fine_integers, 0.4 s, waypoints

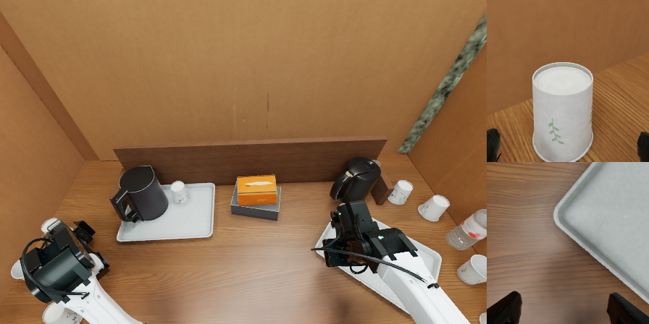R 220 -227 152, 32 0 -95, 1 -100 1, 54. L 346 662 70, 57 80 -19, 82 -58 1, 87. Camera -43 31 820, 69 0 -73, -2 -100 -2
22027,-22750,15220,30957,125,5096,5429,34552,66180,7022,-18252,-9558,-15147,8712

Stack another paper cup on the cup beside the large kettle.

22036,-22747,15230,30954,127,5101,5396,34301,66482,6497,-18183,-9611,-14887,8788
